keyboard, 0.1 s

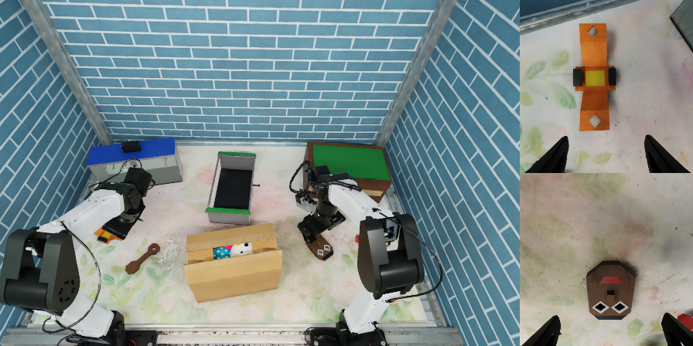R 202 806 428, 1 100 -2, 82 0 57, 89. L -408 783 444, -49 85 20, 31 -5 95, 69. Camera 875, 2 77 64, 100 -2 0

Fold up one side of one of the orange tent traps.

R> x1 L> x1
